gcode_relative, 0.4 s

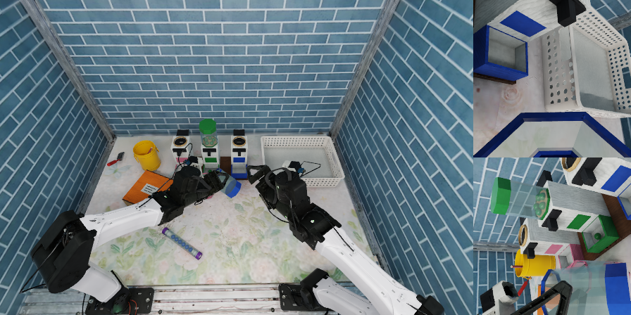R 291 -130 267, 81 44 -38, -18 -45 -88, 92. L 349 -9 172, 67 -59 -45, -5 -64 77, 65. Camera -120 -62 867, 64 -1 -77, -1 -100 0

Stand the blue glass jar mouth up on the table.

T1 G91 G1 X-0.3 Y0.1 Z0.1 A-0.1 B0.3 C0.0 S92.2
T2 G91 G1 X-3.1 Y-13.8 Z-18.3 A11.3 B-6.7 C-8.8 S41.4
